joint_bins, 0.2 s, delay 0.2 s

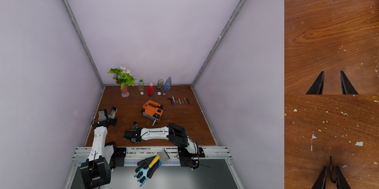R joints 82 126 91 -46 18 64, 130 126 16, 34 9 -94, 25 -97 0, 17. L joints 14 53 33 -39 16 24, 239 317 112, 55 -15 -82, -26 -97 0, 29. Camera -116 87 895, 63 -1 -78, -1 -100 1

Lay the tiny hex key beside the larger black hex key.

128 127 127 129 128 127 2 128 128 128 128 128 128 85
